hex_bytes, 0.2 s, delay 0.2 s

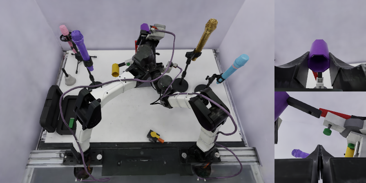R 15 660 581, -37 -25 90, -9 97 24, 0. L 34 531 638, 0 -24 97, 97 22 6, 41. Camera 948, -1 86 51, 100 1 0

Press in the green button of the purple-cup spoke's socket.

800800800800800800FFF8008037F9800800800FFF
